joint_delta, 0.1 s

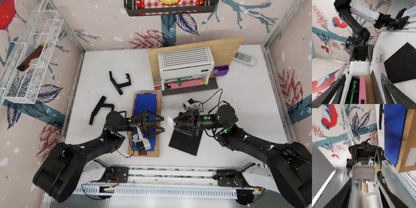R joints 30 82 24 58 -65 105, 191 -17 199, -9 100 1, -26 -2 -96, 54. L joints -26 80 17 66 64 69, 191 41 189, 0 -100 1, -31 -1 -95, 75. Camera 0 5 853, 39 8 -92, 3 -100 -8

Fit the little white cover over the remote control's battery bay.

R500500500500500500495 L480501523481465516501
